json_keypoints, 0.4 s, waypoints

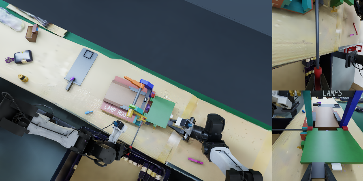R 250 -104 63, -6 93 -35, 100 6 0, 22. L 65 15 52, 30 -65 -70, 4 -72 69, 11. Camera 64 -26 1053, 24 12 -96, 45 -89 0
{"right": {"points": [256.6, -216.4, 105.4, 229.1, -105.5, 63.3, 270.8, -103.0, 63.3]}, "left": {"points": [28.8, 92.6, 135.9, 65.9, 3.5, 62.9, 64.8, 26.0, 41.4]}}

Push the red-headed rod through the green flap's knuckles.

{"right": {"points": [256.9, -216.4, 105.4, 240.2, -104.7, 63.4, 260.2, -103.5, 63.5]}, "left": {"points": [40.0, 92.9, 136.0, 77.3, 7.4, 59.8, 76.5, 21.8, 46.0]}}
